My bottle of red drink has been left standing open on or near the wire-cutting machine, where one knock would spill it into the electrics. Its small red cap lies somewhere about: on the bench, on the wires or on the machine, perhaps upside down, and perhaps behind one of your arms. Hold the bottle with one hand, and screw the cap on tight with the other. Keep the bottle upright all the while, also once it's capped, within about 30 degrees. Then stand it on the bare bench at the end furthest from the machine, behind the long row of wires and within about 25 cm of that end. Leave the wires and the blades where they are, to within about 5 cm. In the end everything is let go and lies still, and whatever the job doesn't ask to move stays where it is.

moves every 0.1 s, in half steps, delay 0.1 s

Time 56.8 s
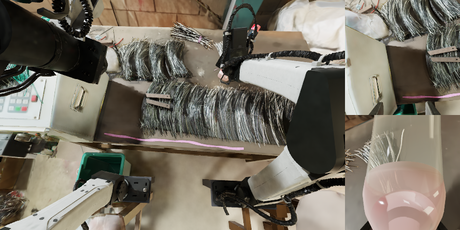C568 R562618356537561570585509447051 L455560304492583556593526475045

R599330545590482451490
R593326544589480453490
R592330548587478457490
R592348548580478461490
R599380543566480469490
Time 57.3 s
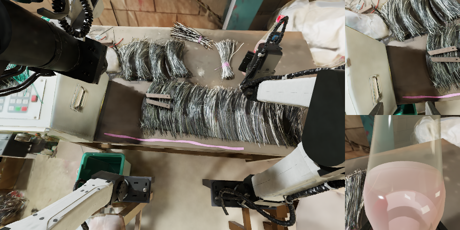C568 R585611358541531586590500456051 L455560304492583556593526475045

R604398538556484475490
R608406541549486482490
R610398550548486484490
R603392554549486482490
R595396553547486481490
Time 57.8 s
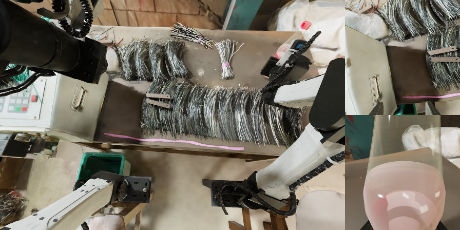C568 R611618360541524588591500458051 L455560304492583556593526475045

R574416546545486481490
R558434543541486482490
R535448536534488483490
R521462527528492485490
R510462520523494486490
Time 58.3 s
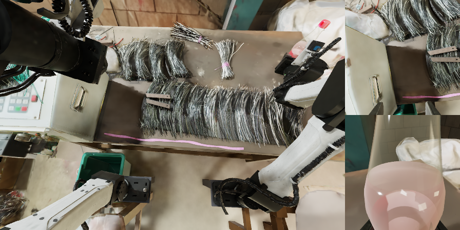C568 R625619365538512591592502461051 L455560304492583556593526475045

R505462517519496490490
R503462515516496491490
R503462515514496493490
R503462515514496493490
R503462515514496493490
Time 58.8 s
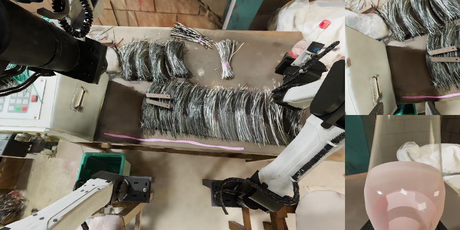C568 R626619365538508592593502462051 L455560304492583556593526475045

R501464513512498492490
R502464509511498494490
R501464506509498494490
R501466504509498494490
R501466504509500494490
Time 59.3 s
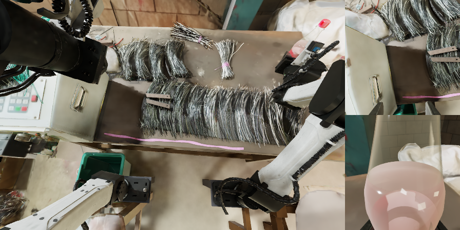C568 R626619367536507593593501463051 L455560304492583556593526475045

R504468503509500494490
R504470503509502496490
R502474500507502495490
R502480500505502497490
R500486498
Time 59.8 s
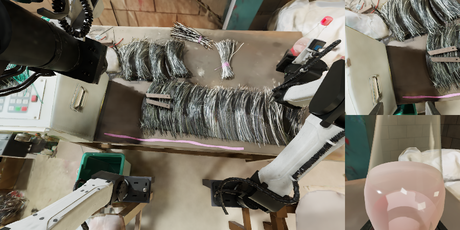C568 R626616367536504593593501464051 L455560304492583556593526475045

R500490498
R502490498
R500492500
R500492500
R500494500
R500494500
R500494500
R500494500
R500494500
R500500500502500500490
R500504500504500499490
R500512500507500497490
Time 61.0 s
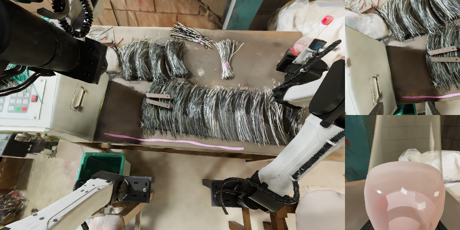C568 R626615367536503593593501464051 L455560304492583556593526475045

R500518500507500497490
R500530502
R500548502
R500560502
R498562500
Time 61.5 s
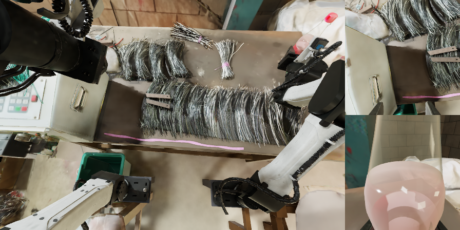C568 R626613367536497593593500464051 L455560304492583556593526475045

R498556500
R500550500
R500546502
R500548502
R500548502
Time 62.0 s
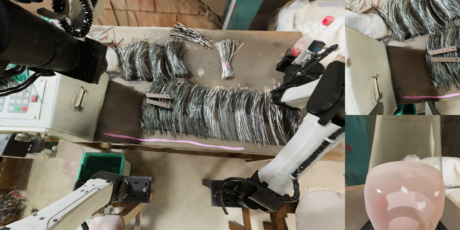C568 R626615367536497593593500464051 L455560304492583556593526475045

R498546500
R498546500
R500544500
R498542500497500505490
R500528500
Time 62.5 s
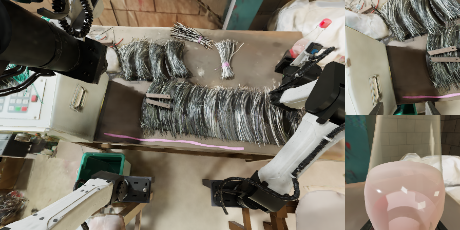C568 R626618367536497593593500464051 L455560304492583556593526475045

R500514500
R500514500
R500514500
R500514500
R500514498
R500514500
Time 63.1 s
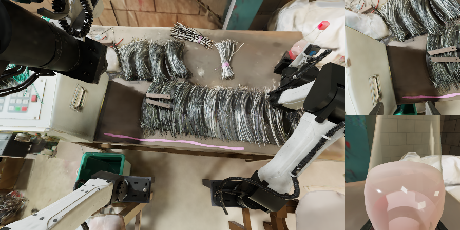C568 R626619367536496593593500464051 L455560304492583556593526475045

R498514500
R498514500
R498512500
R500512498
R500512498
R500512500
R498512500
R498512500
R500512500
R500512500
R500512498
R498512500496500501540
R498510500496500501540
R498510500496500501531
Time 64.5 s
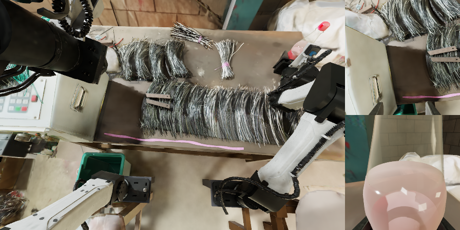C568 R627619367537497593593501463076 L455560304492583556593526475045

R500504498498500502506
hold
hold
hold
hold
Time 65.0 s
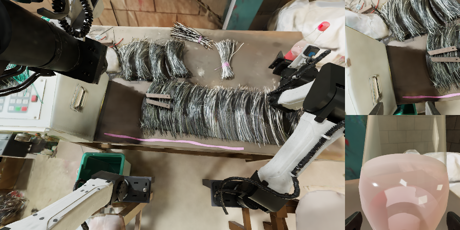C568 R627620367537498593593501463093 L455560304492583556593526475045

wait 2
R493494484
R488490471498500500500
R477476446496500501500
R473446433498498500500
R476436438501498496500
R482408439499500496500
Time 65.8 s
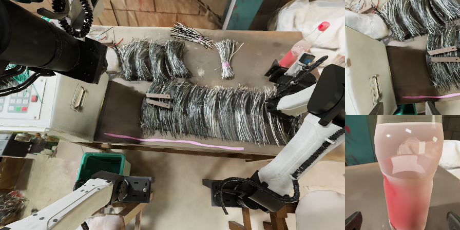C568 R622625359537508593593502463093 L455560304492583556593526475045

R481398435492498498500
R480406441488498500500
R485418456488496500500
R489458475490496500500
R491496486488496500500
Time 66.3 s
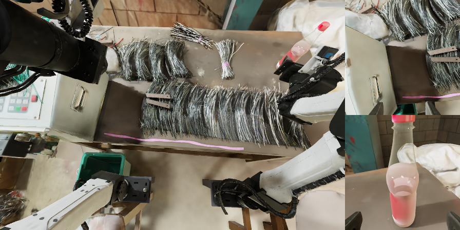C568 R619608348538511592592503461093 L455560304492583556593526475045

R494508491490496500500
R495500493495496497500
R495490495499496496500
R495484495501496494500
R497482495501496494500
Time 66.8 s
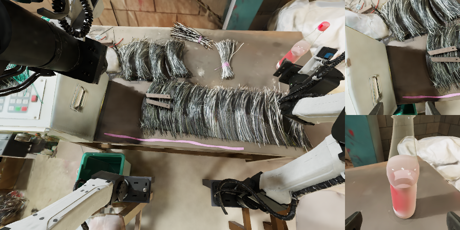C568 R618611347537517591592503462093 L455560304492583556593526475045

R498478498503496495500
R500478500503498495500
R500486500
R500496502
R500498500
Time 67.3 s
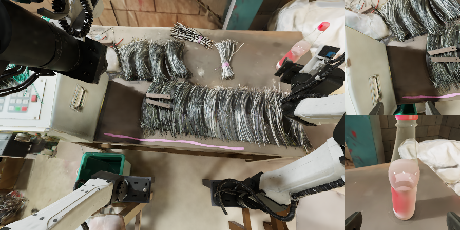C568 R618609347536516592593501463093 L455560304492583556593526475045

R500500500
hold
hold
hold
hold
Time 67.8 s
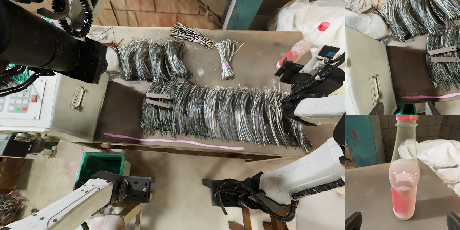C568 R618609347536516592593501463093 L455560304492583556593526475045

hold
hold
hold
hold
hold
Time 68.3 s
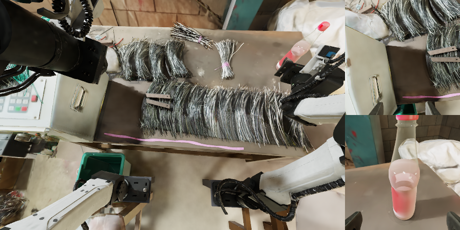C568 R618609347536516592593501463093 L455560304492583556593526475045

hold
hold
hold
hold
hold
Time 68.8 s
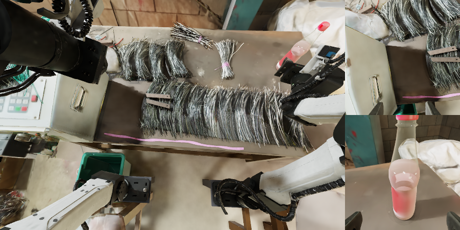C568 R618609347536516592593501463093 L455560304492583556593526475045

done
